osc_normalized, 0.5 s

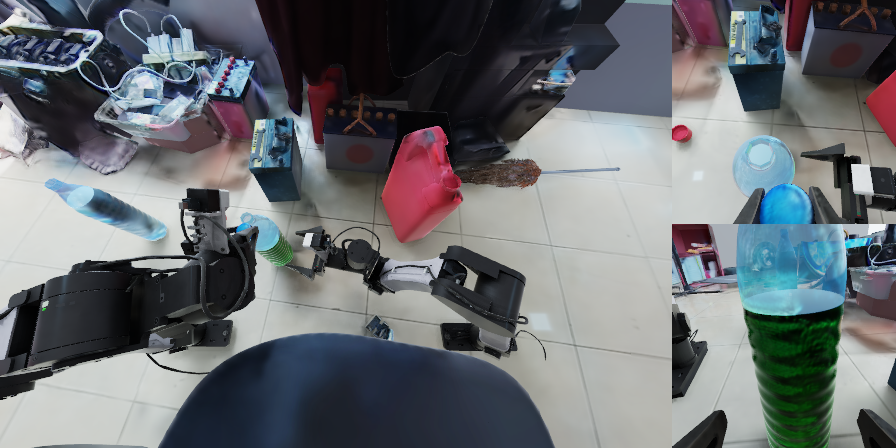R 214 112 144, 20 98 -3, 98 -20 -3, 90. L 192 168 340, 79 -12 -60, -8 -99 9, 30. Camera 51 -4 725, 38 1 -92, 1 -100 -1

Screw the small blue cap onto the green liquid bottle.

[-0.013, 0.003, -0.007, -0.004, 0.009, 0.006, -0.97, 0.000, 0.004, 0.003, 0.004, -0.003, 0.003, 0.42]
